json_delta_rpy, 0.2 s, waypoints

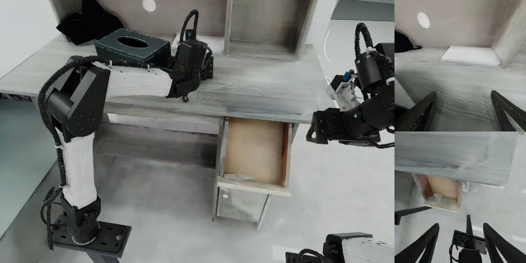R 201 -246 386, 43 20 -88, 20 -97 -12, 75. L 506 122 375, 96 16 -23, 17 -99 -1, 94. Camera -242 -23 793, 71 12 -70, 16 -99 0

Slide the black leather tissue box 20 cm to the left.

{"right": {"position": {"x": -11.1, "y": 29.0, "z": -18.9}, "rotation": {"roll": 3.3, "pitch": -1.2, "yaw": -1.0}, "grip": 0.78}, "left": {"position": {"x": -7.6, "y": 33.9, "z": 7.0}, "rotation": {"roll": 0.4, "pitch": -0.2, "yaw": -2.0}}}
